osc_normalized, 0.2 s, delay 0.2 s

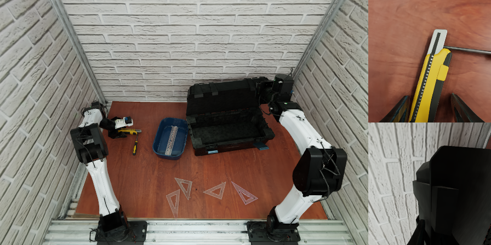R 551 -294 311, 94 8 -34, -33 -5 -94, 17. L 498 398 19, 24 -45 -86, -96 -22 -16, 57. Camera -118 53 878, 62 0 -78, 0 -100 0

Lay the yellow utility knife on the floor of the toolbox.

[0.000, 0.000, 0.000, 0.000, 0.000, 0.000, 0.74, 0.024, 0.000, 0.007, 0.000, 0.000, 0.000, 0.68]
